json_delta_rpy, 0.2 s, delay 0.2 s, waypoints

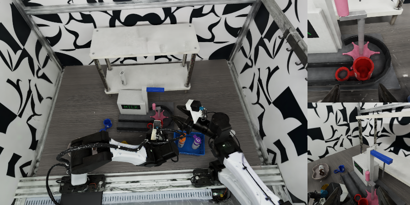R 221 -131 258, 59 80 -7, 80 -60 -8, 56. L 221 -49 76, 90 -8 -43, -10 -100 -2, 57. Camera -144 -34 933, 53 -1 -85, -5 -100 -2

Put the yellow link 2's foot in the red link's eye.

{"right": {"position": {"x": 0.3, "y": -0.2, "z": 0.8}, "rotation": {"roll": -0.2, "pitch": 0.0, "yaw": 0.0}}, "left": {"position": {"x": -61.1, "y": 99.8, "z": 19.4}, "rotation": {"roll": -1.6, "pitch": 1.5, "yaw": 3.6}, "grip": 0.69}}
